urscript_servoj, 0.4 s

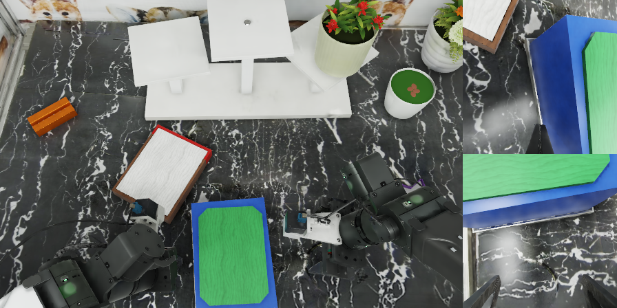R joints 26 72 43 -47 -25 -57, 179 -134 77, 0 47 -88, 100 -6 -3, 87. L joints -54 51 25 -28 0 -54, 146 114 68, 35 -45 -82, -7 -89 45, 0. Camera -17 6 836, 44 1 -90, 2 -100 -1
servoj([0.4462, 1.2506, 0.7426, -0.8187, -0.4409, -0.9997]) # right
rq_move(12) # right
servoj([-0.9373, 0.8942, 0.4349, -0.4964, -0.0050, -0.9361]) # left
rq_move(255) # left

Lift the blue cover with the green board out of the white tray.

servoj([0.5514, 1.3059, 0.7815, -0.7722, -0.4921, -1.0451]) # right
rq_move(8) # right
